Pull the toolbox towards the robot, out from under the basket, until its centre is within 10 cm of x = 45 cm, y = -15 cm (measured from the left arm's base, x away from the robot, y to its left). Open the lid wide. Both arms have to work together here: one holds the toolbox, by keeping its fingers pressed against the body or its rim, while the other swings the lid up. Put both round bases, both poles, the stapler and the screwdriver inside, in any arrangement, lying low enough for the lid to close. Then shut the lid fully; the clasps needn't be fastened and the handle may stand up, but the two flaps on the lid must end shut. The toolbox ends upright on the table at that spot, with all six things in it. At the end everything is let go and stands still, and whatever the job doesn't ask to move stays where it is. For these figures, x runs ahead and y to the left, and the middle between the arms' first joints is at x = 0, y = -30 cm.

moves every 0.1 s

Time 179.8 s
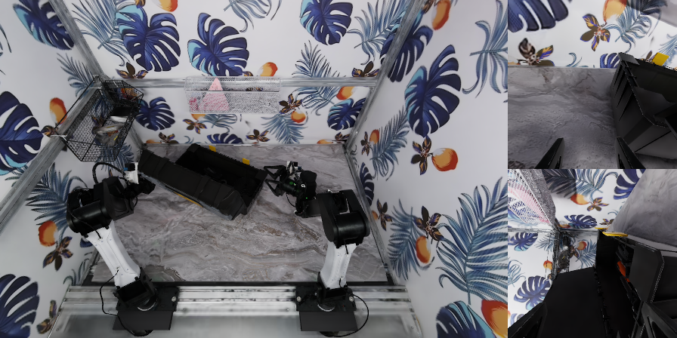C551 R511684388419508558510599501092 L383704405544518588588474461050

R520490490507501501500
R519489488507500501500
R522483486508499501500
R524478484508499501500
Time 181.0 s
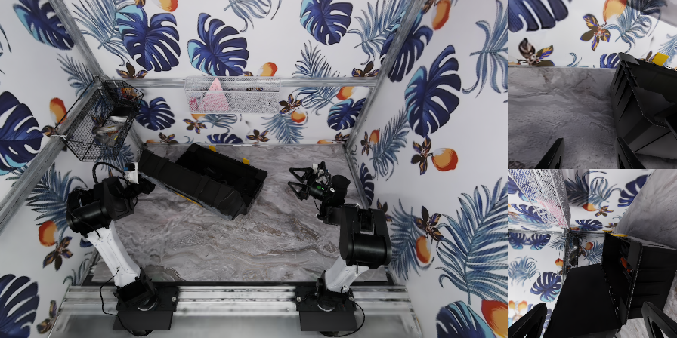C551 R533675379419504559507600503092 L383704405544518588588474461050

R500495498505502499500
R500494499505502499500
R501493499506502499500
R501493500506502498500
R501493500506502498500
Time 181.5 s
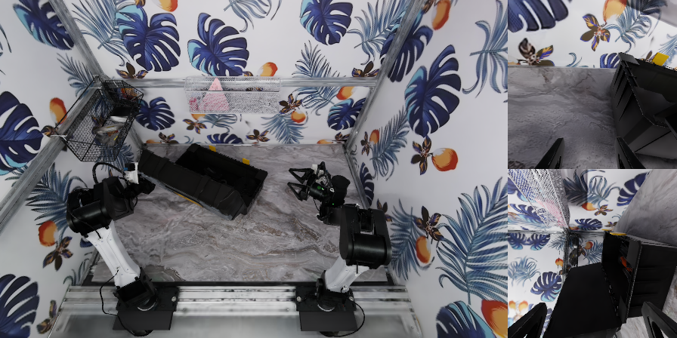C551 R533675379419505558507600502092 L383704405544518588588474461050

R501493500506502498500
R501492500507502498500
R501491500507502498500
R500491500507502498500
R494491494517504488500
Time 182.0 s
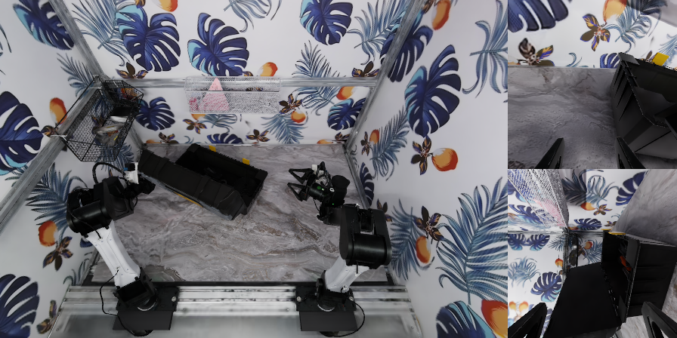C551 R533676378419505558508600501092 L383704405544518588588474461050

R488491489527506479500
R478486478537505471500
R472482473543504466500
R471481471546503464500
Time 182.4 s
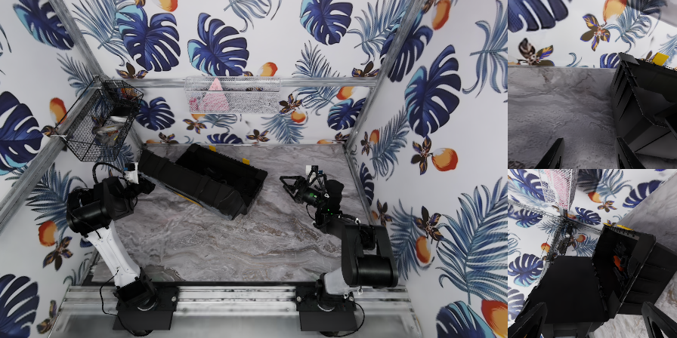C551 R524672369419507558529591530092 L383704405544518588588474461050

R473483471547503464500
R476487472546503465500
R477490472546503465500
R477490471546502466500
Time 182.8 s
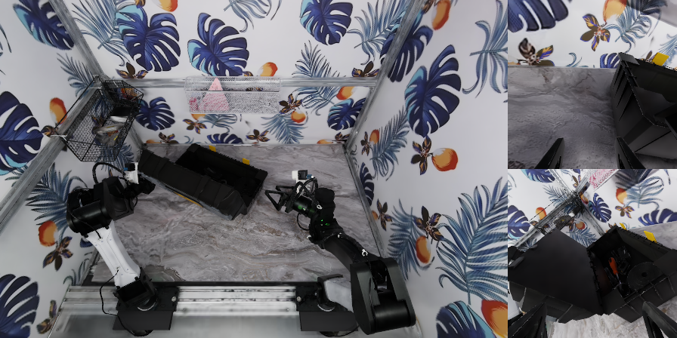C551 R513667357418507556550557565092 L383704405544518588588474461050

R477489470547501467500
R478486467548501470500
R478483465549500473500
R475480466545499479500
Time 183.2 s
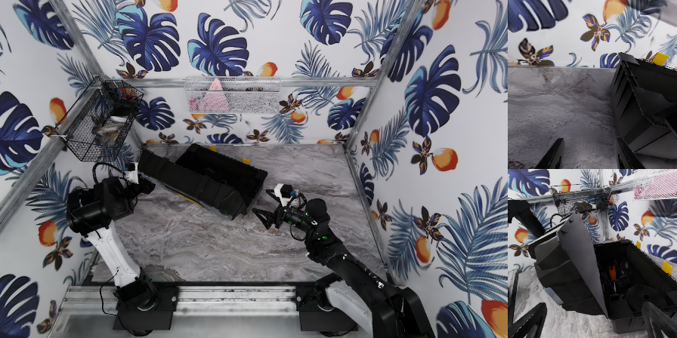C551 R503661343414504551551509586092 L383704405544518588588474461050

R472477469542498485500
R474488484529500490500
R477495498519502493500
R488495508512505497500
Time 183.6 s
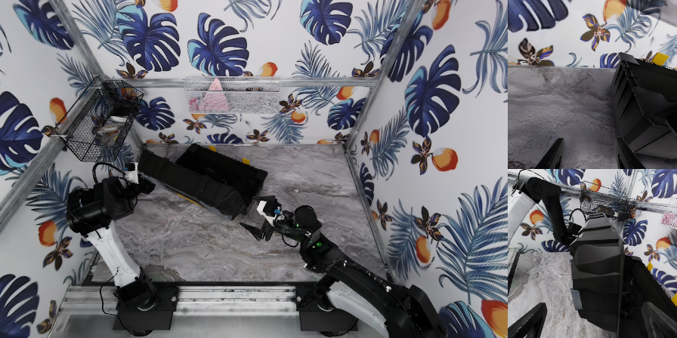C551 R493661334410505543542483589092 L383704405544518588588474461050

R496487510511506500500
R501479509511506503500
R502474506511505505500
R502475505510504505500
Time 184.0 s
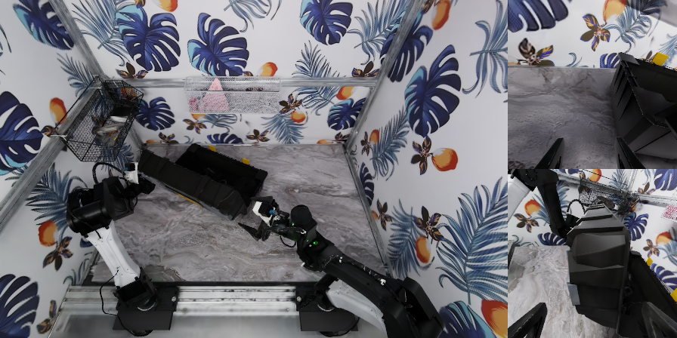C551 R492664336411508545543481588092 L383704405544518588588474461050

R501475505510504505500
R501475505510504505500
R502475505510504506500
R502475505509504506500
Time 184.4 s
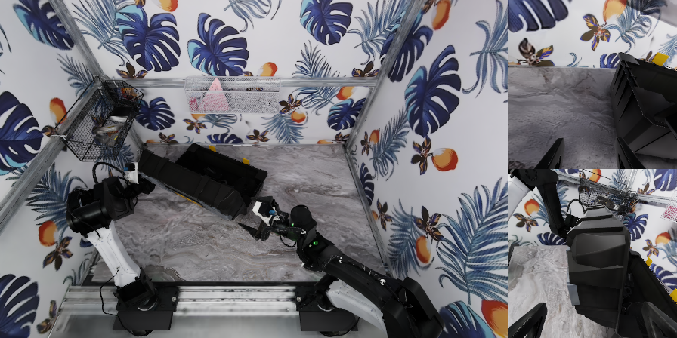C551 R492664336411508545543480588092 L383704405544518588588474461050

R501475504509504506500
R501475504509503506500
R501475504509503505500
R502475505509503506500
R502475505509504506500
R502476505509504505500
R500500500500500500500
hold
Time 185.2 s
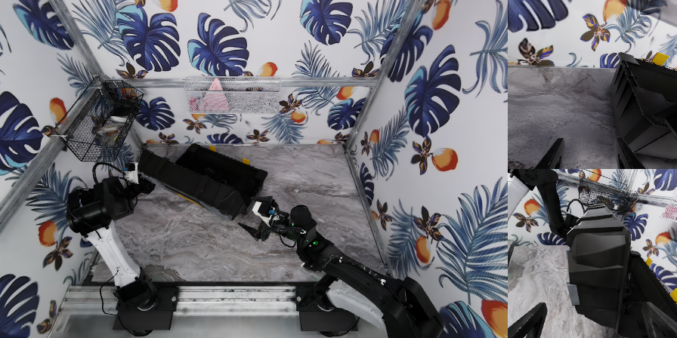C551 R492664335411509545543481588092 L383704405544518588588474461050

hold
R500494502503501502500
R500493502503501502500
R500497501501501501500
R500499500500500500500
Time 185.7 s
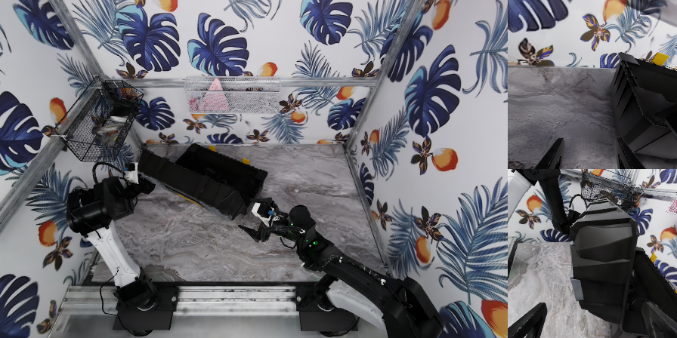C551 R492666335411511543541482589092 L383704405544518588588474461050

hold
R501497502
R500494502503501502500
R500492502503501502500
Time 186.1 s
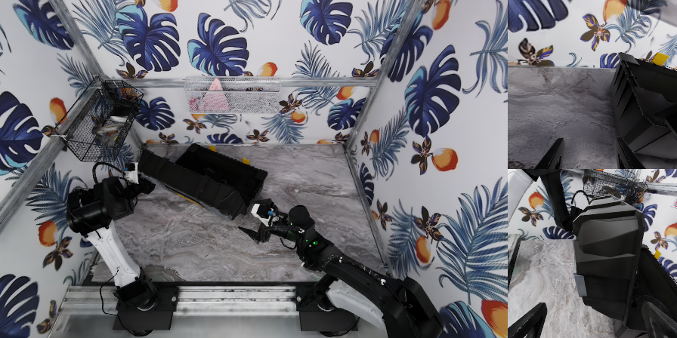C551 R492668334410513542540484590092 L383704405544518588588474461050

R500492503503501502500
R500492503503501502500
R500492503503502502500
R500492503503502502500
R500492503503502502500
R501491504504502503500
R501491504504502503500
R501491504504502503500
R500491503504502503500
R500491503504502503500
R498479508509506505500
R496468513513510508500
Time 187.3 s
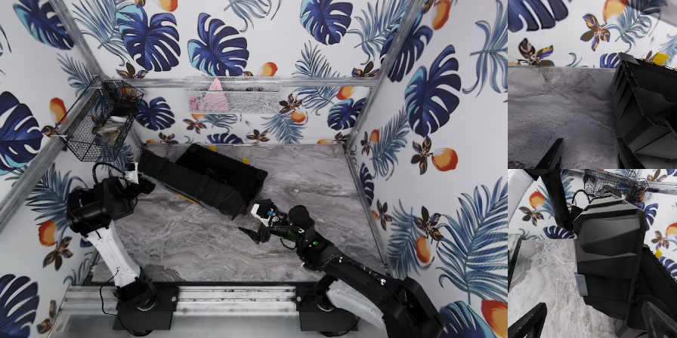C551 R491668334410513543540483590092 L383704405544518588588474461050

R493464512515510509500
R491462511515508510500
R495465510513507509500
R498469509511506508500
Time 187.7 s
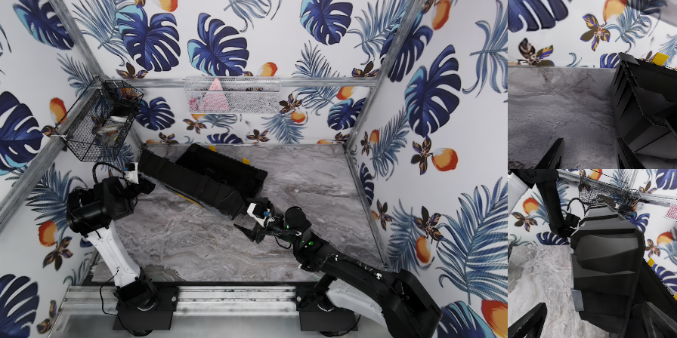C551 R488664335412508546544480587092 L383704405544518588588474461050

R501473508510505506500
R501476506509504506500
R500478506508504505500
R500479505507504505500
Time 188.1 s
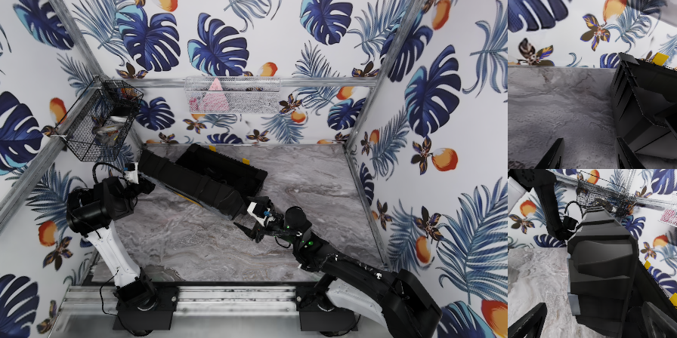C551 R488663336412506548545479587092 L383704405544518588588474461050

R500480505507503505500
R500480505507503505500
R501480505507503505500
R501480505507503505500
R501480505507503505500
R501479505507503505500
R501479505507503505500
R501480505507503505500
R501480505507503505500
R501480505507503505500
R501479505507503505500
R500500500500500500500
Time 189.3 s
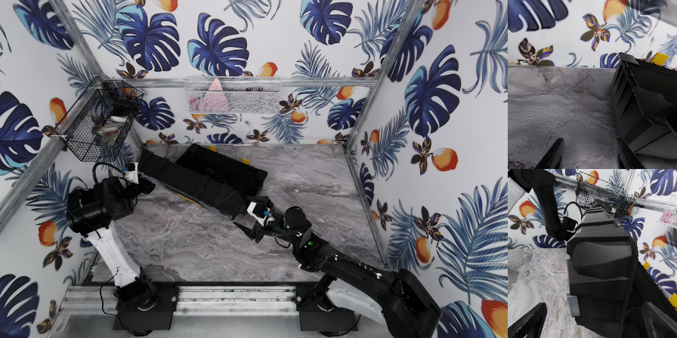C551 R488663336412506548546479586092 L383704405544518588588474461050

R500500500
hold
hold
R500497500
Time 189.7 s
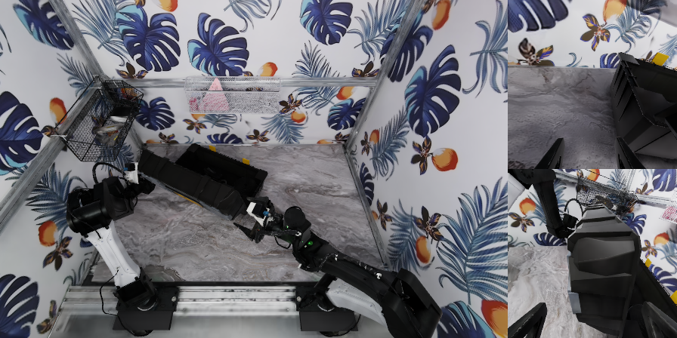C551 R488664336412508548545479587092 L383704405544518588588474461050

R500498500
R500499500500500500500
hold
hold
R500497500
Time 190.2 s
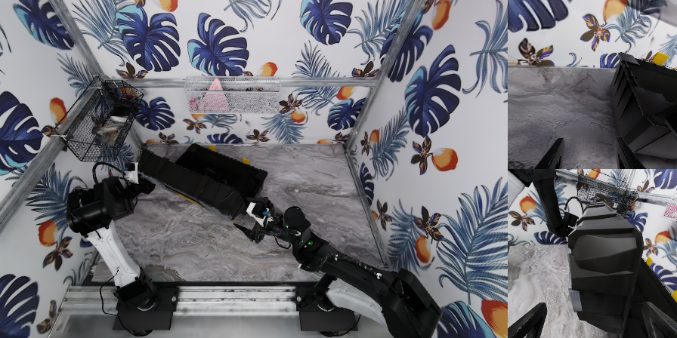C551 R488665336412509548545480587092 L383704405544518588588474461050

R500496501
R500495501
R500495501
R500495500
R500495500
R499495500
R500495501
R500495501
R500495501
R499495500
R500495501
R501484504504502504500
R502473506507503506500
R499468507507502507500
R496467507507502507500
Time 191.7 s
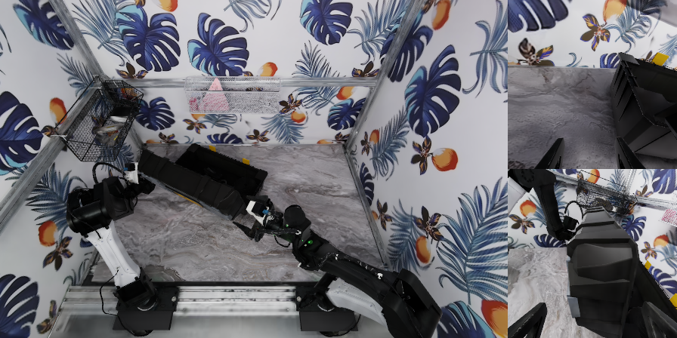C551 R488661336412506548545479587092 L383704405544518588588474461050

R491473509505501505500
R486482511503500503500
R482489513501500501500
R479491512501499501500
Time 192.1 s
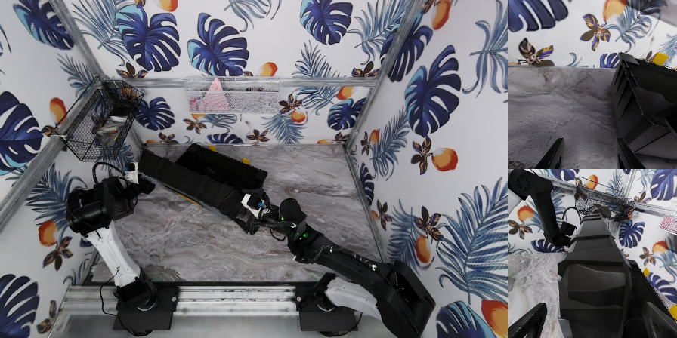C551 R483658340412505547545479587092 L383704405544518588588474461050

R481490510501499501500
R484490511
R490490507502500502500
R494492504502501502500
